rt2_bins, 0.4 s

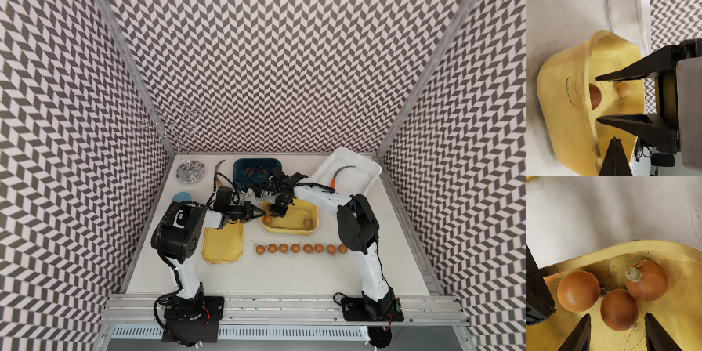R 360 20 51, 8 26 -96, 94 -34 -1, 43. L 336 74 76, 16 -93 -32, -17 -34 92, 0. Camera -111 64 882, 63 1 -78, 1 -100 0

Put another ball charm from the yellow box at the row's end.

0 129 130 120 128 128 128 143 128 128 128 128 128 127 255
